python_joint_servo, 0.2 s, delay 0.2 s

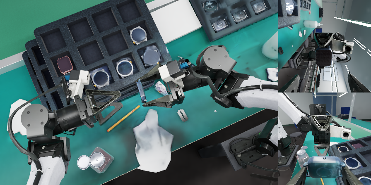R joints 30 84 34 47 -51 0, 258 -7 219, 15 99 -4, 99 -15 -4, 60. L joints -15 87 37 48 78 -91, 263 67 226, -5 -100 -1, 5 -1 100, 82. Camera 100 77 851, 25 -11 -96, -41 -91 0
right.servo_j([0.523, 1.473, 0.595, 0.812, -0.893, -0.008])
right.gripper.move(0.060)
left.servo_j([-0.262, 1.519, 0.637, 0.845, 1.364, -1.589])
left.gripper.move(0.082)

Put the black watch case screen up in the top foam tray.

right.servo_j([0.539, 1.472, 0.610, 0.829, -0.895, 0.002])
right.gripper.move(0.054)
left.servo_j([-0.265, 1.505, 0.644, 0.836, 1.381, -1.573])
